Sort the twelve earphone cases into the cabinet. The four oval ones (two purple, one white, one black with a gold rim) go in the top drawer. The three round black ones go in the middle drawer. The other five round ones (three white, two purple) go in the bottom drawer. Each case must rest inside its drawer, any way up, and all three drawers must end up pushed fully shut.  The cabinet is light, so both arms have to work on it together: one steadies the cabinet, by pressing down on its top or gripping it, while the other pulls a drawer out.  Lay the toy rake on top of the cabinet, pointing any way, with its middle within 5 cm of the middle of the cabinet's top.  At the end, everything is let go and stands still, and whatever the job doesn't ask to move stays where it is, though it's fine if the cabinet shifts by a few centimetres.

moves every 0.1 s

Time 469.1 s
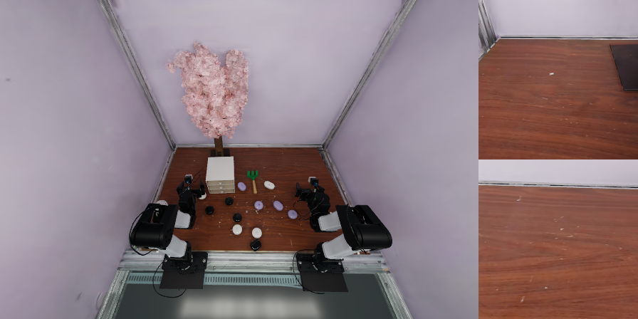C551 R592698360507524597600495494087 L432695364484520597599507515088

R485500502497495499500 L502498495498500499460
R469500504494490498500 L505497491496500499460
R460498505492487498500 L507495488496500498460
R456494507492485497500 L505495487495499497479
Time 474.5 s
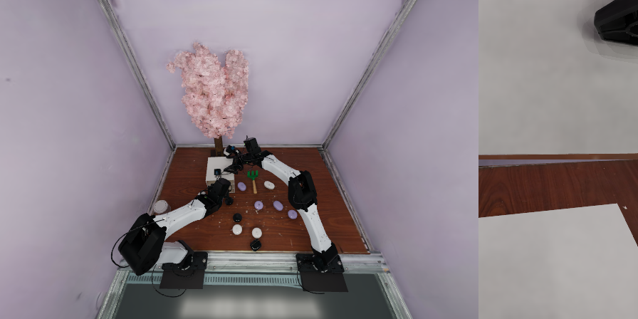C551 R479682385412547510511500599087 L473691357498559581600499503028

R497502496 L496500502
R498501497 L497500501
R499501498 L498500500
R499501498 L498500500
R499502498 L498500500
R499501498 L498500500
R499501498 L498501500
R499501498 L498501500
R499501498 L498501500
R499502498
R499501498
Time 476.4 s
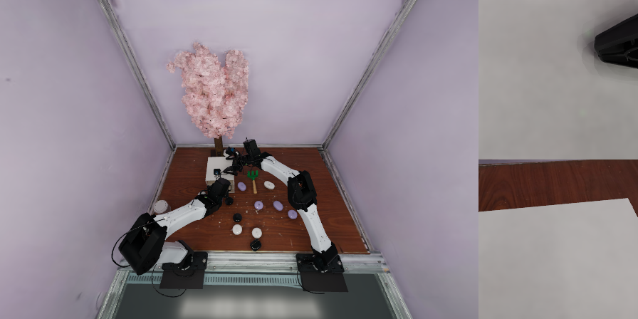C551 R478684384411545509510500599087 L472691357497558582600500503009

R499510500 L500500500499500500492
R501510500 L500499500499500500492
R502511500 L500499500499500500492
R502511500498501498500
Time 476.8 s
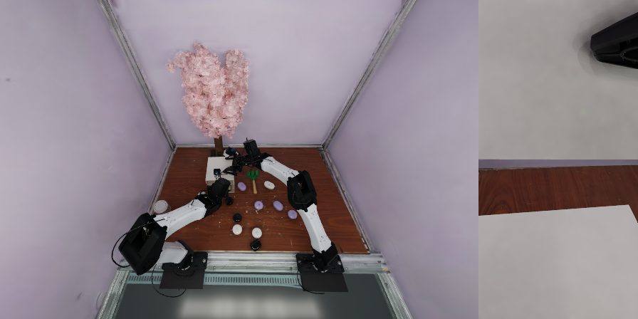C551 R478684384411544509509499600087 L472691357497558582600500503009

R502511500498501498500
R502511500498501497500 L499501485
R502511500497501497500 L499502470499499501492
R502511500497501497500 L498502468
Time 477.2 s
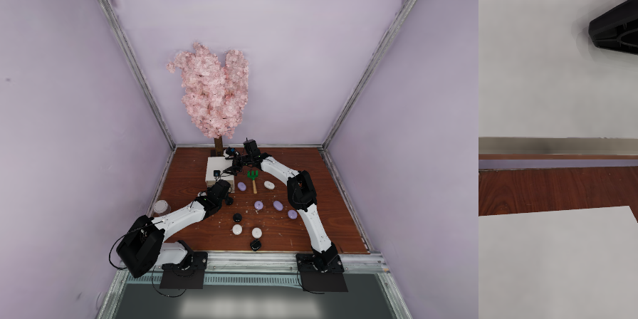C551 R478684384410544509509498600087 L472691353497558582600500503009

R502511500497501497500 L497503462498499502492
R502511500497501497500 L496503460498498502492
R502511500498501497500 L496503465498498502492
R502511500498501497500 L495504462498498502492
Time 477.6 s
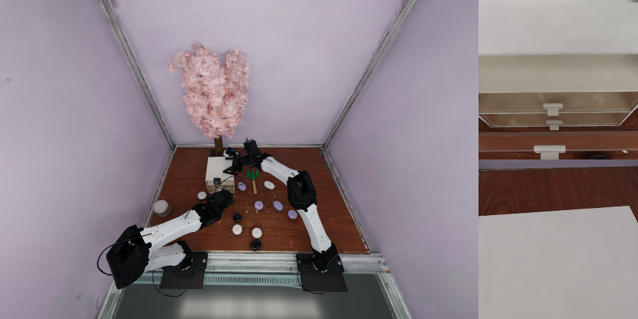C551 R478684384410544509509498600087 L473691343498558582600501502000

R502511500498501497500 L492507460498497503500
R502511500498501497500 L493506466498497502500
R502510500498501497500 L493503468499497501500
R500500500500500500500 L500500500500500500500
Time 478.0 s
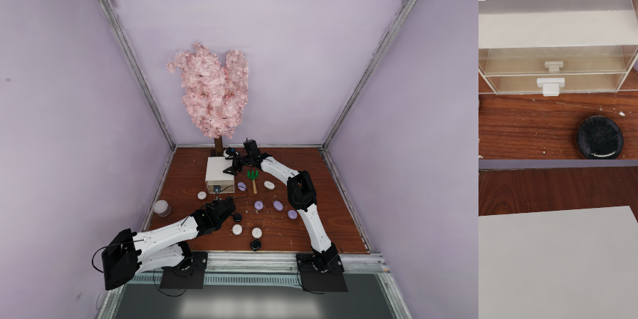C551 R478684384410544509509498600087 L474691334498559581600502501000

L500500500
L500500503
L503500498
L503500498
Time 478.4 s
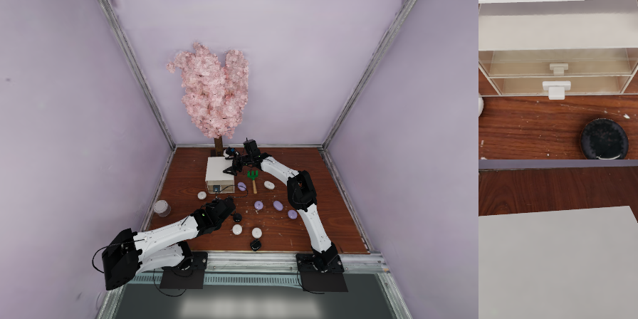C551 R478684384410544509509498600087 L473692335496559581600503502000

L503500498
L503500497
L503500497
L503500497
L503500497
L503500497
L503500497
L503500497
L502501498
L501501499
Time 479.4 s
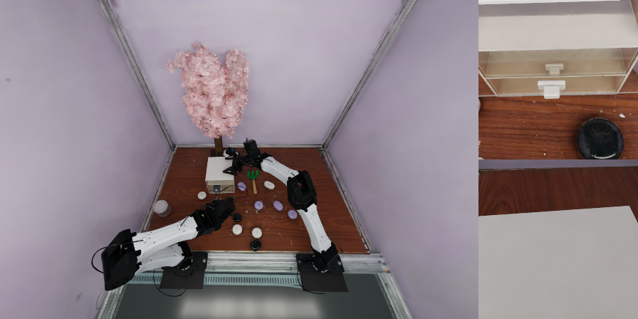C551 R478684384410544509509498600087 L473691334498558581600502501000

hold
hold
hold
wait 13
L500492508501499498528
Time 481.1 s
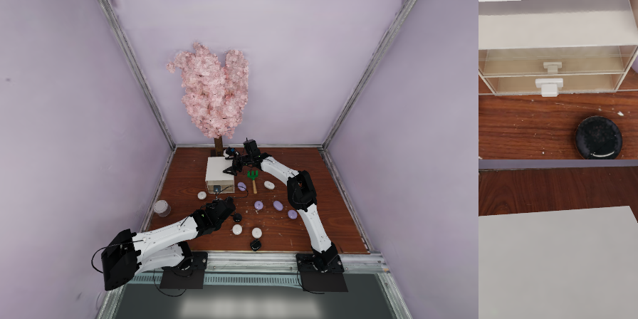C551 R478684384410544509509498600087 L473691334498559581600502500004

L500484516502499496528
L499487522502498497519
L500490525502498497500
L502496523
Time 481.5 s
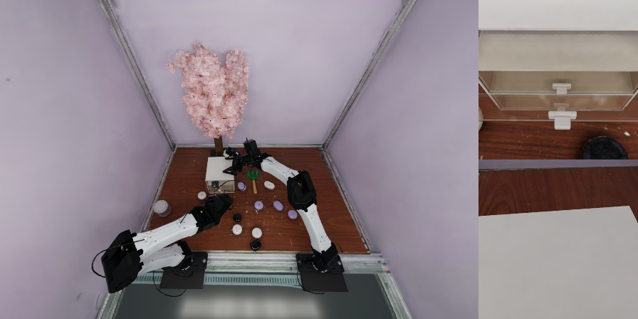C551 R478684384410544509509498600087 L471690340497558581600501504027

L503499517500500499500
L505498514
L506498513
L505499513
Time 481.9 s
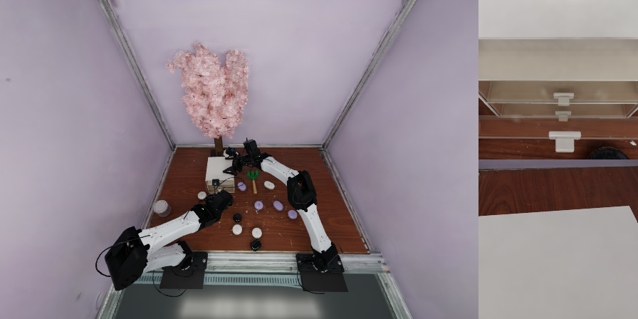C551 R478684384410544509509498600087 L471692343496559580600501504027

L504499513
L504499513
L503501512
L502501510
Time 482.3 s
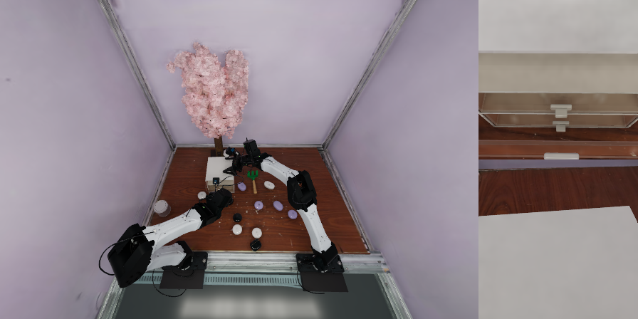C551 R478684384410544509509498600087 L472693345497559581600500504027

L502500507
L502499505
L501500504
L501501503
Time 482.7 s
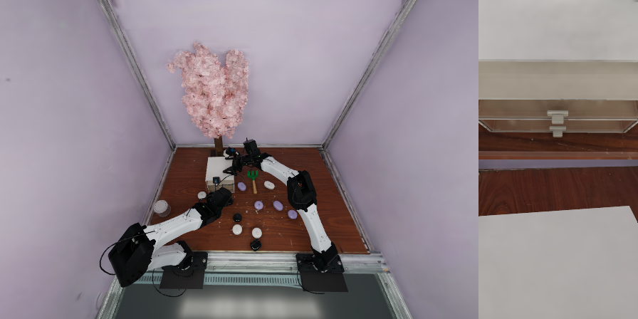C551 R478684384410544509509498600087 L472692346498558581600500503027

L501501503
L500501503
L500501503
L500501503
L500501503
L500501503
L500501502
hold
L501499502
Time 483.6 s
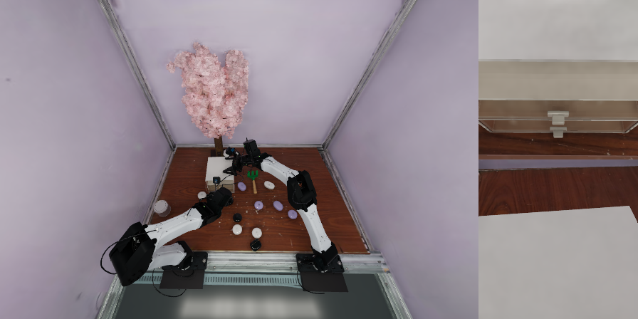C551 R478684384410544509509498600087 L472693347497559581600500503027

L501498502
L501498501
L501498501
L500498501
R500506500 L500498501500500500472
R500513500 L501498501500500500472
R500512500 L500498501500500500490
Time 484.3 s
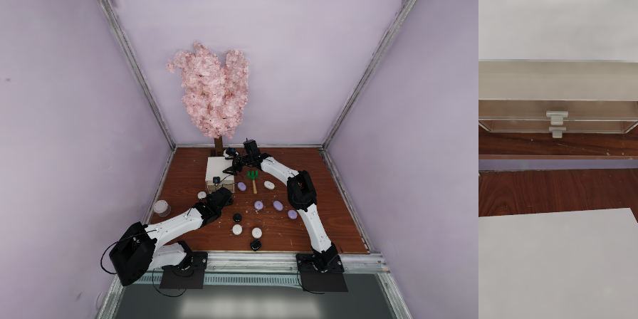C551 R477684384410542509508498600087 L472693347498559581600500503009

R500512500 L500498501500499500491
R501513500 L500498501500499500491
R502513501 L500498501500499500491
R502513501498501498500 L500498501
R502513500498501498500 L500498501
R502513501498501498500 L498499486500499501491
R502513501498501498500 L497501471499499503491
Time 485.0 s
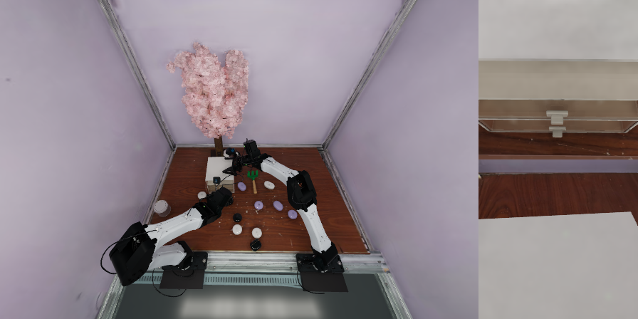C551 R477684384409541508508497600087 L472693346497559581600500503009

R502513500498501498500 L494503463498498504491
R502513501498502497500 L494502458499498504491
R502513501498502497500 L494502460499499503491
R502513501498502497500 L494502463500499503491
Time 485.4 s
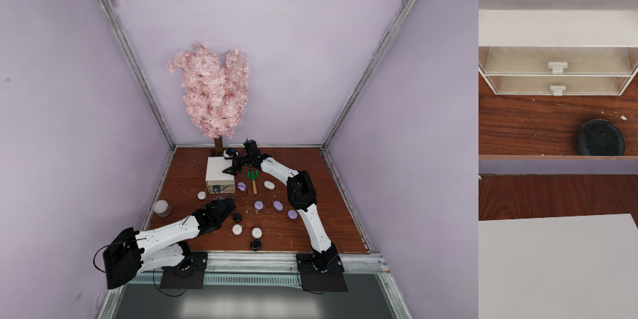C551 R477684384409541508508497600087 L473693334497559581600500504009

R502513500498502497500 L493502472
R502512500498502497500 L494502477
R502510500498502497500 L495501481500499502491
R502509500498501497500 L495501482
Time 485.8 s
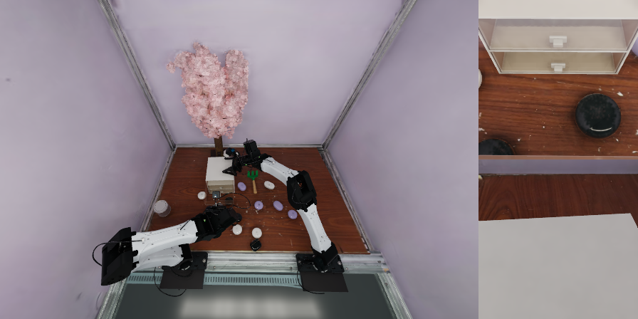C551 R477684384409541508507497600087 L473693327497559581600500504009

R502508500498501497500 L496500484500500501491
R502506500498501497500 L496499486
R502506501498502497500 L496499487
R502505501499502498500 L497499488500500500491
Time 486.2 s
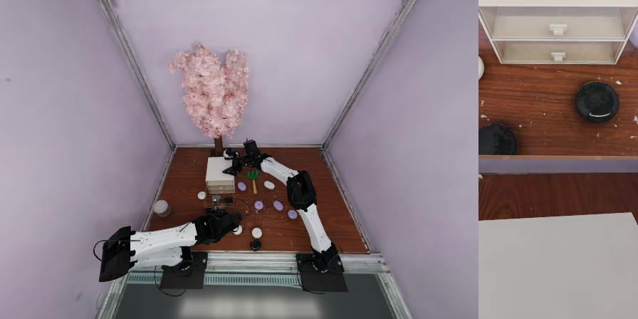C551 R477684384409542508507498600087 L473693324497559581600500504009

R502504501499502498500 L498499488
R502504501499502498500 L498499490
R502504501499502498500 L498498493
R502504501499502498500 L498499496
